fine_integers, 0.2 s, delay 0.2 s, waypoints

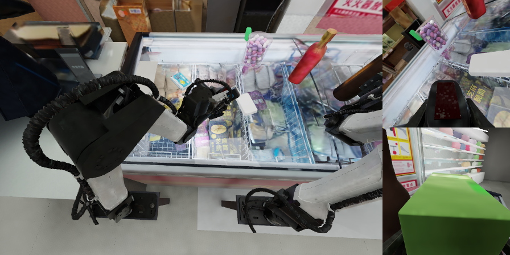R 333 -596 180, 40 -91 9, -92 -40 2, 93. L 382 -80 76, 76 -57 -30, -63 -55 -54, 43. Camera 23 10 545, 42 3 -90, 4 -100 -2
33319,-59601,17957,14334,-9134,15399,9304,38179,-7965,7555,20383,-14718,18414,4340

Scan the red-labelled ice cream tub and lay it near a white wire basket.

31371,-54556,22846,13457,-9054,16184,9400,38162,-7985,7624,20346,-14725,18422,2026
